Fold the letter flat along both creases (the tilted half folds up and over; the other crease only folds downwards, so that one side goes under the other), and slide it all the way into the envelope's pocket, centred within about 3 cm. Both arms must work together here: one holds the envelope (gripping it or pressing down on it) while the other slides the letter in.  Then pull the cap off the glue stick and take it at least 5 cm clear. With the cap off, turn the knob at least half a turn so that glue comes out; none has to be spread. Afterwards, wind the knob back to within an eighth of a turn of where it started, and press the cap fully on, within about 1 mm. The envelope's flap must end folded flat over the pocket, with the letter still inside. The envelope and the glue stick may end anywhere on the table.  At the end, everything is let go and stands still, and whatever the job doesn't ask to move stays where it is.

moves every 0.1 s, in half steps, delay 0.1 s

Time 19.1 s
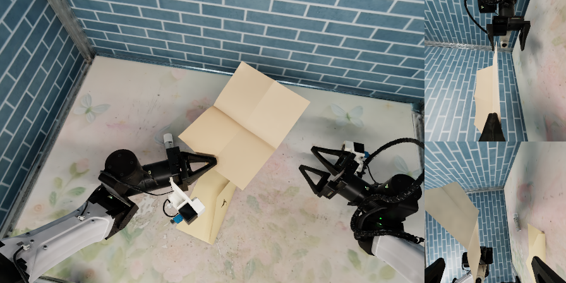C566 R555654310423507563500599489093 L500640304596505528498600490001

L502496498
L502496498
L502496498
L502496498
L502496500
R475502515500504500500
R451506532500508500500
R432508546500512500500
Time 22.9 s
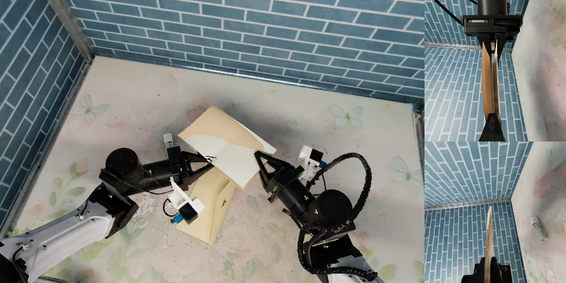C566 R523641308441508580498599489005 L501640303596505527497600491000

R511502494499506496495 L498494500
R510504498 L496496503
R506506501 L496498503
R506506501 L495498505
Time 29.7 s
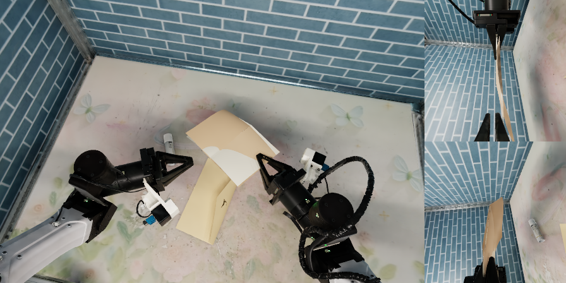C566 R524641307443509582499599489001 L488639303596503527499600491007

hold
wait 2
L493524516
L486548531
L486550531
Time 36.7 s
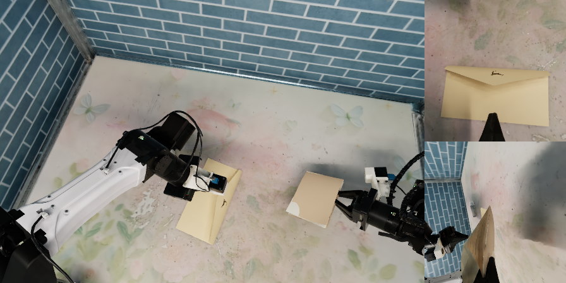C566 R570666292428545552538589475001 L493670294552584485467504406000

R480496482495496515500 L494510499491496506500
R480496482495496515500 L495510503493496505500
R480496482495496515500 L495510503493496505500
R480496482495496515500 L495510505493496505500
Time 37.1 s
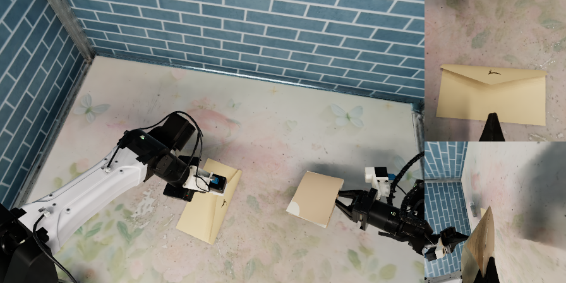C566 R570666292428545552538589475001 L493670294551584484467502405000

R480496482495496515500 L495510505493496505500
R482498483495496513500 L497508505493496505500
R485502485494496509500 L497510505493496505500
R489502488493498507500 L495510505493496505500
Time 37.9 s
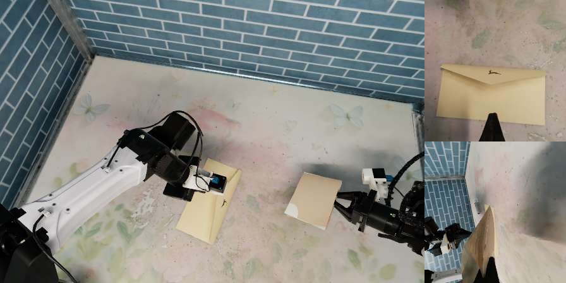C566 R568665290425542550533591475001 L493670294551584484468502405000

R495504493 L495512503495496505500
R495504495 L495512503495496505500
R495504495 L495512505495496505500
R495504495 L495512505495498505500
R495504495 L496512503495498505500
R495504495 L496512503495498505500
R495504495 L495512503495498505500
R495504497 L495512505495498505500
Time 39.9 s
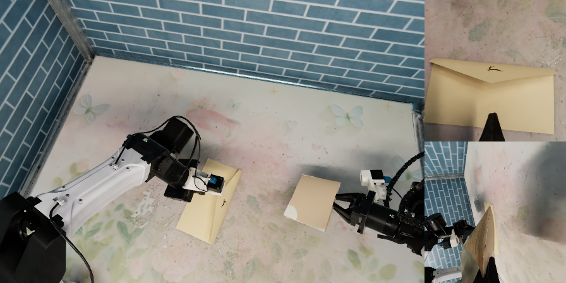C566 R567665290424542549533591473001 L493682294554582481470498405000

L544524495496502480500
L547502492499502486500
L548498484496502491500
L546492476495502493500
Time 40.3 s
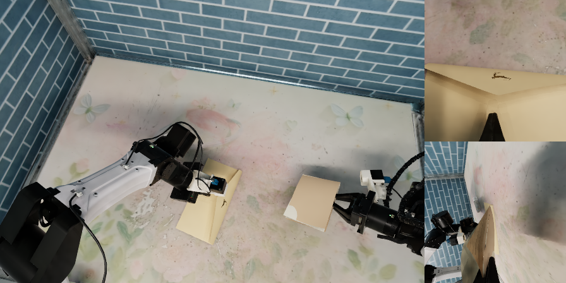C566 R567665290424542549533591473001 L497684295558579482469501405000

L544486477493500495500
L547482478493498495500
L549478482495498495500
L554482483497498495500
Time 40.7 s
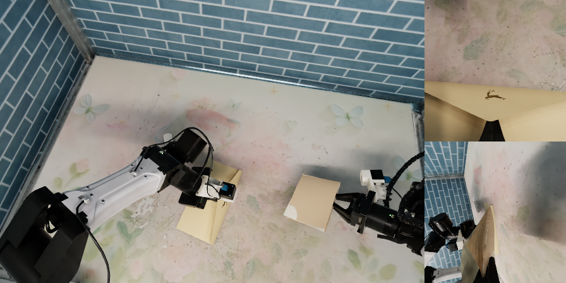C566 R567665290424542549533591473001 L503683290559578480468499405000

L554488485
L553500487
L551510490
L545524493
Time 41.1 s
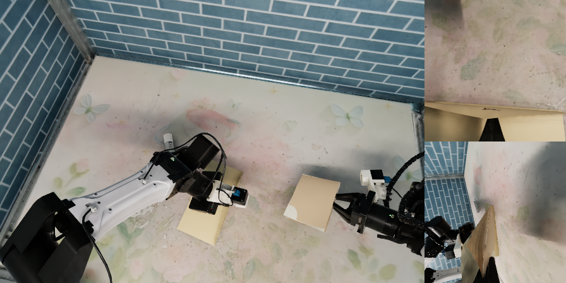C566 R567666290424542549533591474001 L509682287560577479468499405000

L542534496
L535540499
L529544500
L521534502
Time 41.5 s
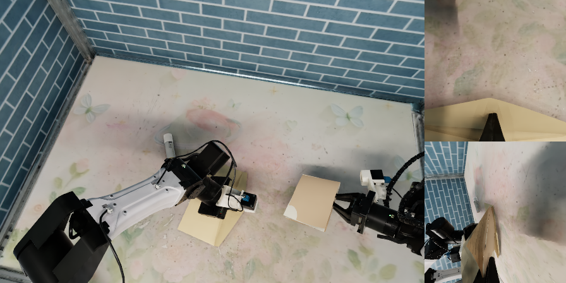C566 R567666290424542549533591474001 L514686285560577479468499405000

L513524502
L489496508
L470474512
R472502493502496498500 L451462520499500506514
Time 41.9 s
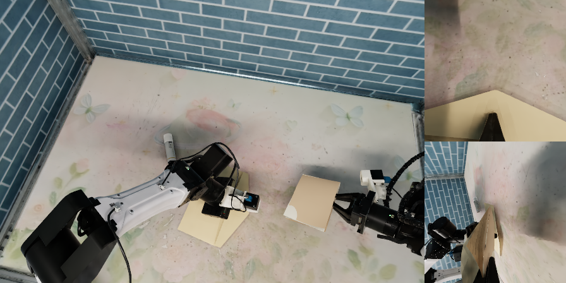C566 R567666290424542549533591473001 L515688286560577479469499405000

R446504484501494496500 L438446529501502506509
R424502479502490491500 L433448540506508511526
R423490485507492486500 L429460545512512518520
R460482502511498485500 L446478527509512516512
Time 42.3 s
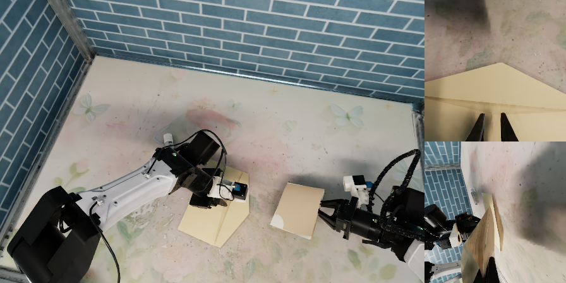C566 R555668284420542542534590473001 L506682293557580481470499405031

R469488506511502485500 L443496520508512521525
R473494506509502484500 L444504517506512521525
R468498502509502484500 L444502526506512521513
R479492506509502486500 L458504523506510517500
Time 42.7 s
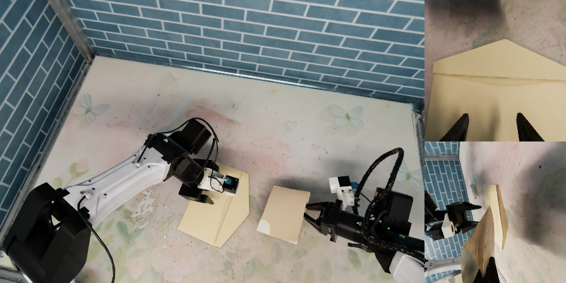C566 R547668282419544540537590476001 L499680298550585483466501406055

R488492511509504486500 L460512514501508516525
R492492512509506486500 L465520507499508516525
R487492509508504488500 L465518509499506516513
R489492508508504488500 L470514512499506515500
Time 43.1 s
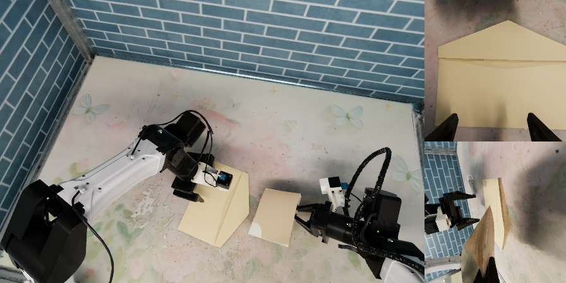C566 R543668282420545539539589477001 L495680300545588483463501407080

R494490511510504488500 L474512511500506512500
R496490511510504488500 L475514509498506511500
R494490509510504488500 L473514507498504511500
R494490509510504490500 L473514507498504513500
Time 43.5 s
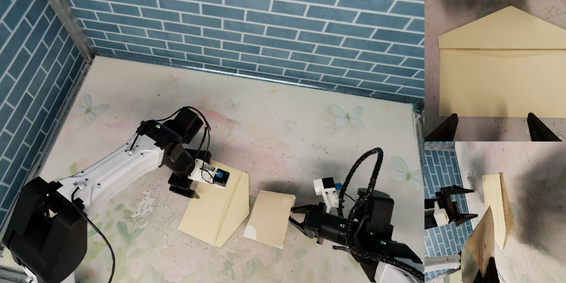C566 R540669281420546538540589478001 L492681302541590484462501408080

R498490511510506490500 L479512506498504511500
R505490513510506490500 L486512503498504509500
R509488516510506490500 L490512500497502507500
R511488516510506490500 L489512498497502505500
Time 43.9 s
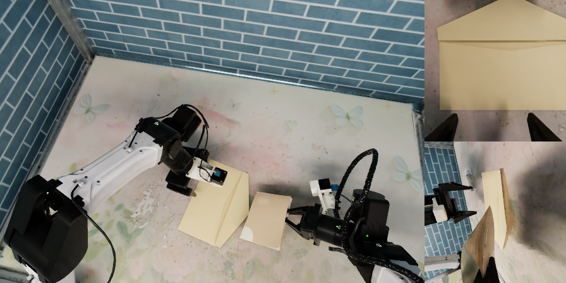C566 R539669280420547537541588478001 L490681303539591485461501408080

R511488516510506490500 L491510498497502505500
R509488516511506492500 L491510498495502505500
R509486516511506492500 L491510498495502505500
R509486515511506492500 L491510498495502505500
R509488515511506492500 L491510498
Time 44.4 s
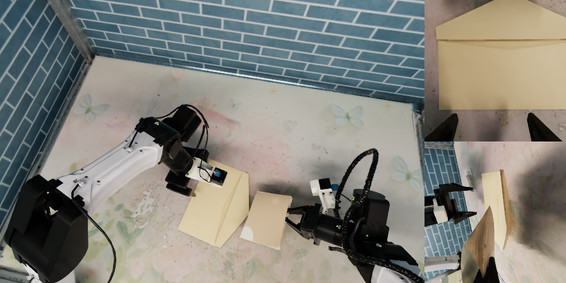C566 R539669280420547538541588478001 L490681303538591485461501408080

R509488515510506490500 L492510500
R509488515510504490500 L494510499
R509488515510504490500 L494510499
R509486515509504492500 L492510500
R509486515509504492500 L491510498
R509486515511504492500 L492510500
R509486515511504492500 L494510499
R509486515509504492500 L492510500
R509486515511504492500 L492510500
R509488515511504492500 L491510498
R509486515509504492500 L493510497
R509488515509504492500 L493510497
R509488515511504492500 L492510500
R509488515509504492500 L491512498
R509486515509504492500 L493510497
R509486515511504492500 L493510497
R509486515511504492500 L494510499
R509486515509504492500 L495518497
R509486515511504492500 L497524495496498503500
R509488515511504492500 L496530493
R509486515511504492500 L498538488495498505500
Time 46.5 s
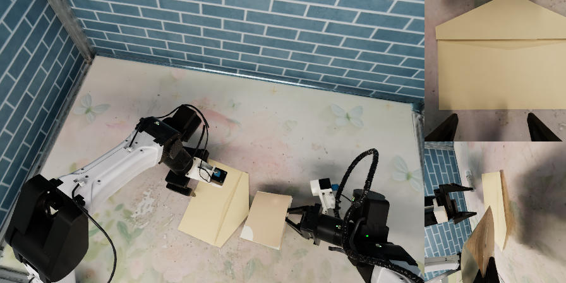C566 R539669280420547538541588478001 L490682303538591485460501408080

R509486515509504492500 L496540491495498505500
R509486515511504492500 L496538493495498505500
R509486515511504492500 L495542493495498505500
R509486515509504492500 L494542491495498505500
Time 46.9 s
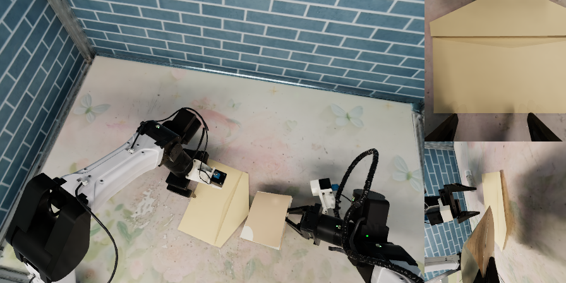C566 R539669280420547538541588478001 L490684303539591485461502408080

R509486515511504492500 L496540493495498505500
R509486515511504492500 L496538493495498505500
R509486515511504492500 L496536493495498505500
R509486515511504492500 L494530491493498505500
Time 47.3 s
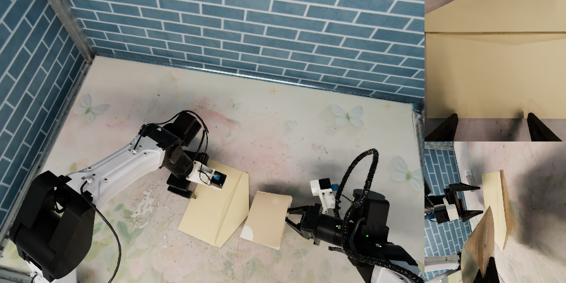C566 R539669280420547538541588478001 L490688304539591486461502408080

R509486515511504492500 L494526489493498505500
R509488513509504492500 L494524489493500505500
R506490511507504493500 L494524489493500505500
R506494509505502495500 L494524489493500505500
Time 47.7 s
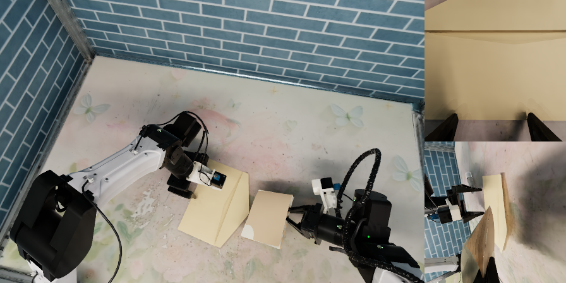C566 R539668281421547540543588479001 L490688304539591486461502408080

R504496507 L494522489493500505500
R502496508 L494524489493500505500
R502496508 L494522489493500505500
R502496508 L494522489493500505500
R502494508 L494522491493500505500
R502494508 L494522491493500505500
R501494506 L494522489493500505500
R501494506 L494522489493500505500
R501494506 L494522489493500505500
R501494506 L494522489493500505500
R501494506 L494522491493500505500
R501494506 L494522491495500505500
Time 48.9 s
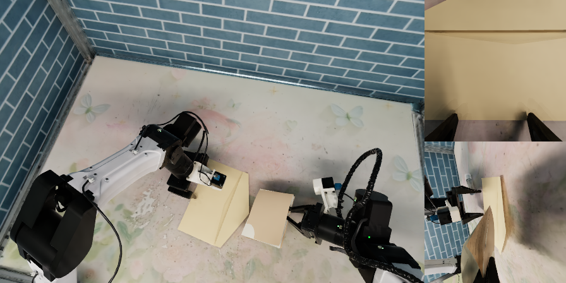C566 R540668281422548541544587479001 L490688304539591486461502408080

R501494506 L494522491495500505500
R501496504 L494522491495500505500
L494522491495500505500
L494522491495500505500
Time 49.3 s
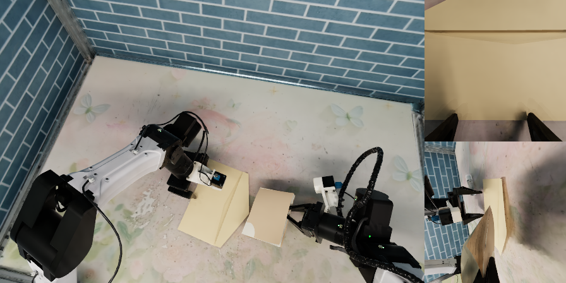C566 R540668282423548541544588480001 L490688304539591486461502408080

L494522489495500505500
R493512505 L494522491495500505500
R484526509 L494522491495500505500
R476540511 L494522491495500505500
R473556509 L494522491495500505500
R476566505492502502500 L494522491495500505500
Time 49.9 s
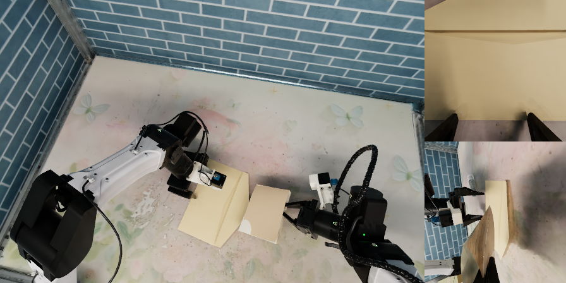C566 R537669284422547542545588484001 L490688304539591486461502408080

R479566506492502502500 L494520491495500505500
R483556506494502501500 L494522491495500505500
R486550503494504501500 L494522491495500505500
R487546498495504503500 L494522491495500505500
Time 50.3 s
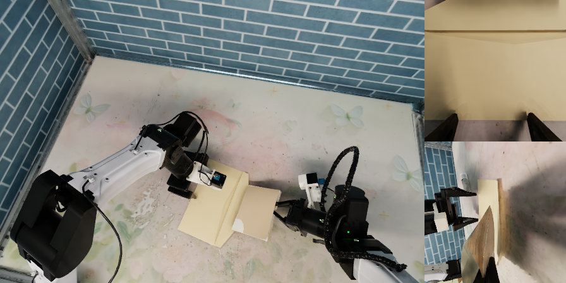C566 R534676286422548540545588484001 L490688304539591486461502408080

R489546496495504503500 L494522491495500505500
R485540497493504504500 L494522491495500505500
R480532500493504504500 L494522491495500505500
R476524501495502503500 L494522491495500505500
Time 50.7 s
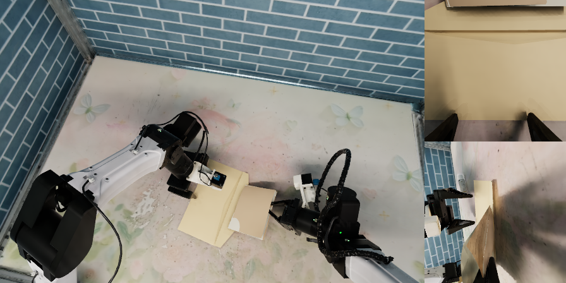C566 R531680287422547541545588484001 L490688304539591486461502408080

R476524501495504503500 L494522491495500505500
R476522503493504504500 L494522491495500505500
R476522505493504505500 L494522491495500505500
R476522505493504505500 L494522491495500505500
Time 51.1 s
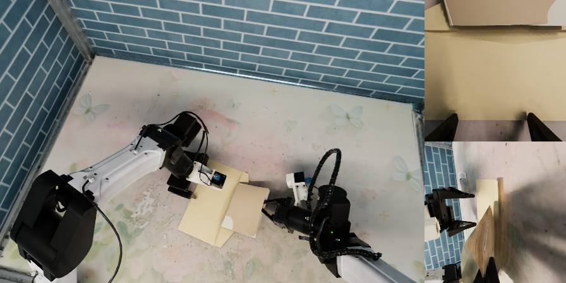C566 R526680288421546541544589485001 L490688304539591486461502408080

R477520509495504505500 L494522491495500505500
R478516511497504505500 L494522491495500505500
R480514512497504505500 L494522491495500505500
R484512511496504503500 L494522491495500505500
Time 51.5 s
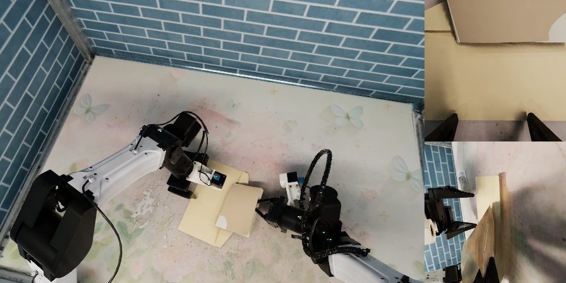C566 R523682289420545541542589484001 L490688304539591486461502408080

R480510512 L496522491495500505500
R480510510499504504500 L496522491495500505500
R484512511497504505500 L496520491495500505500
R489514508496504503500 L496520491495500505500
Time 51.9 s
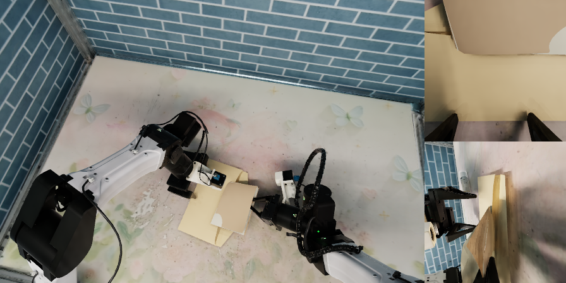C566 R520682290420544541541590485001 L490688304539591485461502408080

R495512505 L496520491495500505500
R497508507 L496520491495500505500
R499508504 L496520491495500505500
R499510504 L496520491495500505500
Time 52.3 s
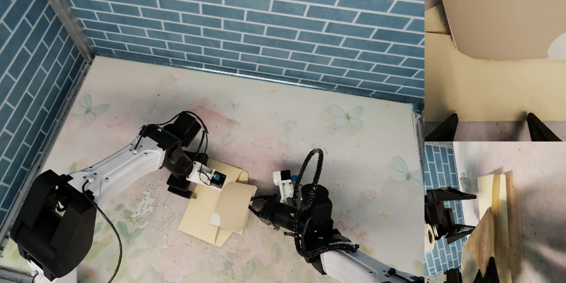C566 R519682290420544541541590484001 L490688304539591485461502408080

R498510502 L496520491495500505500
R498510502 L496520491495500505500
R500510502 L496520491495500505500
R500510502 L496520489495500505500
R500510502 L496520491495500505500
R500510502 L496520491495500505500
R500510502 L496520491495500505500
R500510502 L496520491495500505500
R500508502 L496520491495500505500
R500504502 L496520491495500505500
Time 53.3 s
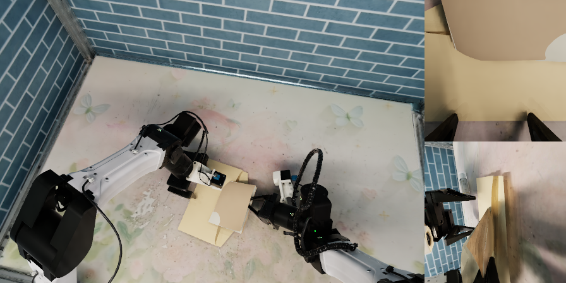C566 R519683291420543542540590484001 L490688304539591485462502408080

R500504500 L496520491495500505500
R500504500 L496520491495500505500
R500504500 L496520491495500505500
R500504500 L496520491495500505500
R500504498 L496520491495500505500
R500504498 L496520491495500505500
R500504498 L496520491495500505500
R500504498 L496520491495500505500
R500504498 L496520491495500505500
R500504498 L496520491495500505500
R500504498 L496520491495500505500
R492506502497500496500 L496520491495500505500
R483508506495500493500 L496520489495500505500
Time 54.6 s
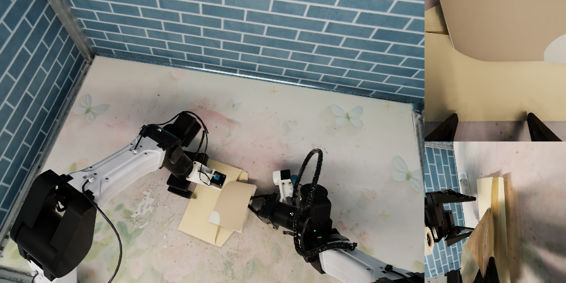C566 R519683291420543542540590484001 L490688304539591485462502408080

R475510509494500491500 L496520491495500505500
R475514507492502489500 L496520491495500505500
R484516503492502489500 L496520491495500505500
R490518500492502491500 L496520491495500505500
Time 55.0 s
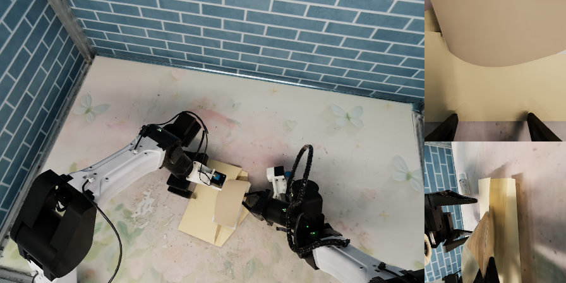C566 R516682293421545541543589484001 L490688304539591485462501408080

R489518498493500493514 L496520491495500505500
R491518496495500493500 L498520488495500503500
R495516495495500495500 L498520488495500503500
R502508498498500498495 L498520490495502503500
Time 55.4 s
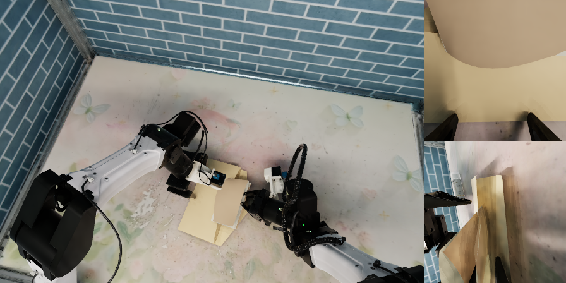C566 R514685293423549541545587481014 L489688304539591485462501407080

R502508498 L498520488495502503500
R504512497 L498520488495502503500
R504508497 L498520488495500505500
R506502499 L498520490495500505500
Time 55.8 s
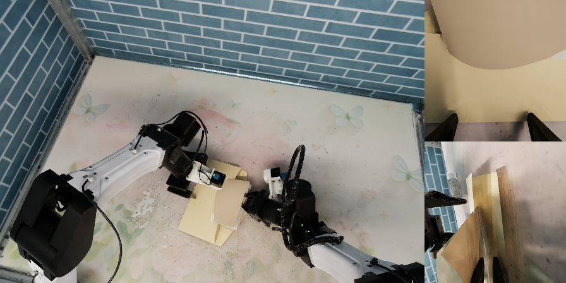C566 R514687293423550540546587480009 L489688304539591485462501407080

R519500492 L498520490495502505500
R532500487 L498520490
R541500480 L498520490
R547500472 L498520490
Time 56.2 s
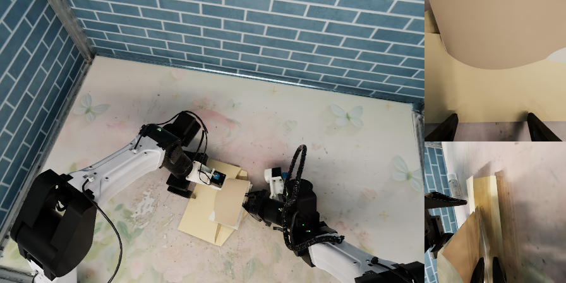C566 R516687293423550541546587480009 L489688304539591485462501407080

R548494466 L498520488
R550490463 L498520490
R543488463 L498520490
R535486462498494500500 L498520490
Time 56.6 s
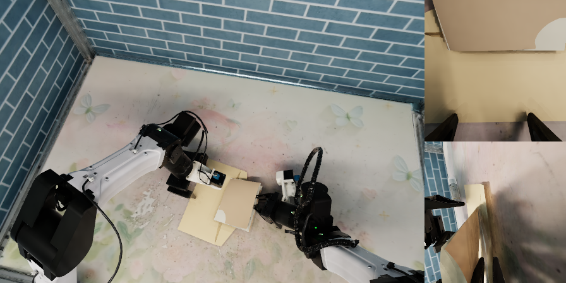C566 R525686292425550543546586479009 L489688304538591485462501407080

R518488466498492502500 L498520488
R506488470498492502500 L498520488
R490486471498492502511 L498520490
R478482474498492500511 L498520490
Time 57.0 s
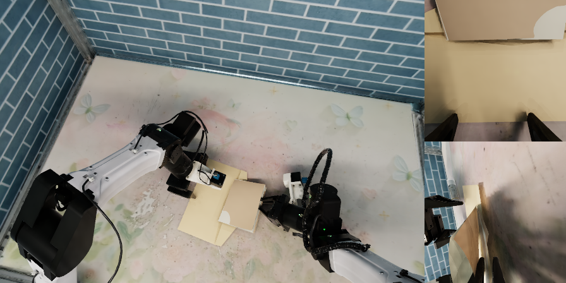C566 R527686290425551542546586479011 L489688304538591485462501407080

R469478476498494498515 L498520490
R463478477497494496509 L498520490
R476482482497498496505 L498520490
R488494490 L498520490
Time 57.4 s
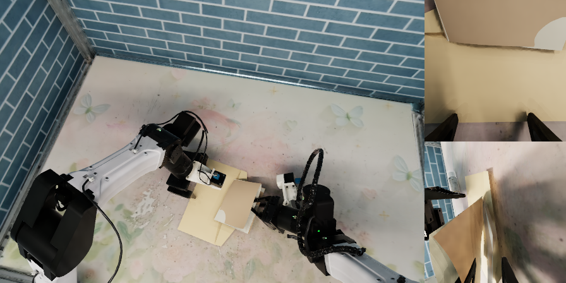C566 R521684288424552539548585480027 L489688304538591485462501407080

R495502493 L498520488
R495504495 L498520488
R496510493 L498520490
R496516491 L498520490
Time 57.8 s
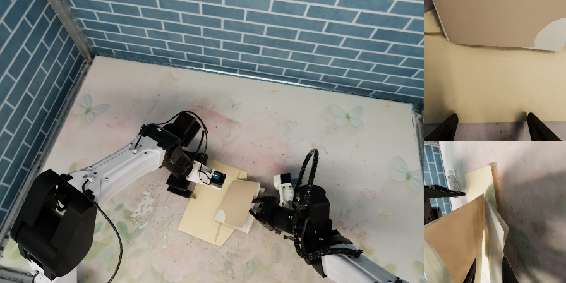C566 R520684288425552540549585480027 L489688304538591485462501407080

R498522488 L498520488
R497524486 L498520490
R499518486 L498520490
R502512487 L498520488
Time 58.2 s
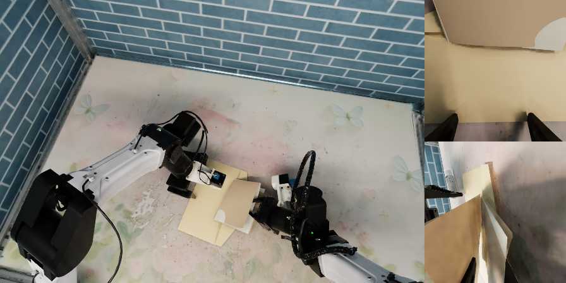C566 R520686288425552540549585480027 L489688304538591485462501407080

R502508489 L498520490
R504510487 L498520490
R503510485 L498520490
R503510485 L498520490
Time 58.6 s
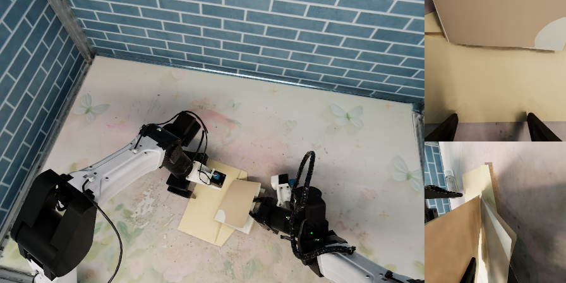C566 R519686288425552541548585481027 L489688304538591485462501407080

R503508485 L498520488
R503508485 L498520490
R503508485 L498520490
R503508485 L498520490
R503508485 L498520490
R504508487 L498520490
R502508487 L498520490
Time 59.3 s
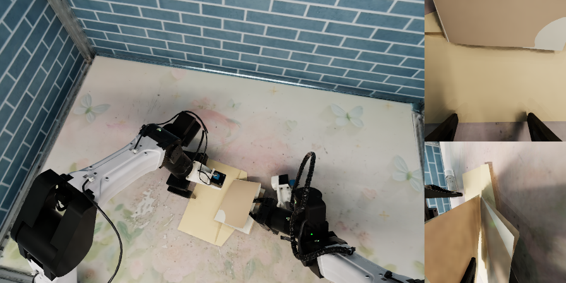C566 R519686288425551541548586482027 L489688304538591485462501407080

R502508489494500499500 L498520488
R502508489494500499500 L498520490
R502508489494500499500 L498520490
R502508489494500499500 L498520490
R502508489494500499500 L498520490
R502508489494500499500 L498520490
R502508489494500499500 L498520490
R502508489494500499500 L498520490
R502508489 L498520488
R502508489 L498520488
R502508491 L498520490
R502508491 L498520490
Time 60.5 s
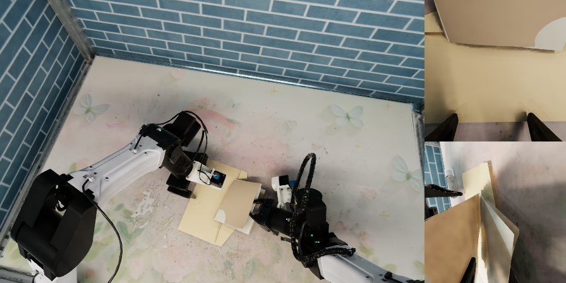C566 R520686288425551541548586481027 L489688304538591485462501407080

R501506494 L498520490
R501506494 L498520490
R503500495496496499500 L498520490
R504494499496494499500 L498520490
R510494498496494499500 L498520490
R514494499498494498500 L498520490
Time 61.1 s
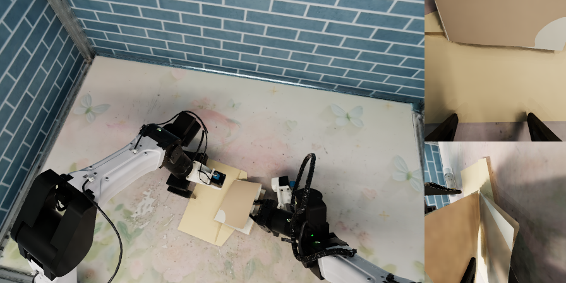C566 R520686286424553539548585479027 L489688304538591485462501407080

R518496500 L498520490
R521498502 L498520490
R519498504 L498520490
R519498504505498497495 L498520490
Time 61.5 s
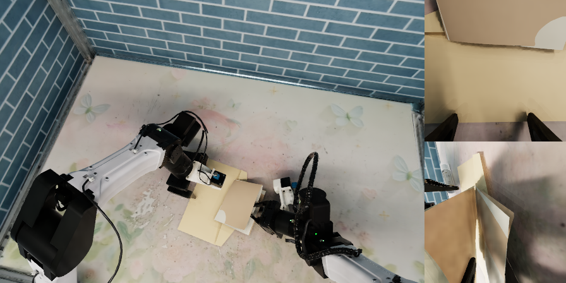C566 R521686285423553536548585479027 L489688304539591485462501407080

R521500504505500497495 L498520490
R523500504505500497495 L498520490
R517498505508500498500 L498520490
R510494510510500498500 L498520490
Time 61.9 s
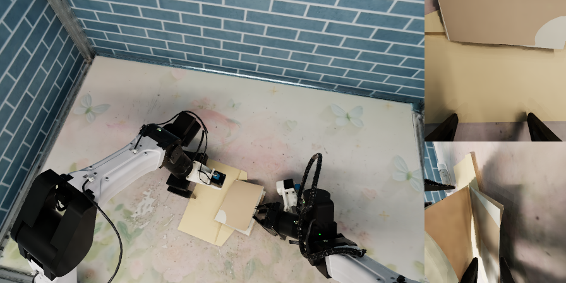C566 R524687284423553535548585478022 L489688304539591485462501407080

R506492511508500498500 L498520490
R506492511508500498500 L498520490
R506492511508500498500 L498520490
R506492511508500498500 L498520490
R506492511508500498500 L498520490
R506492511508500498500 L498520490
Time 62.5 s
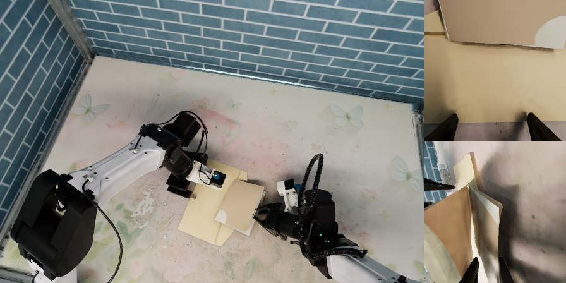C566 R524688284423553535548585478021 L489688304539591485462501407080

R506492511508500498500 L498520490
R504492511508500498500 L498520490
R502494512506500499500 L498520490
R502492510506500499500 L498520490
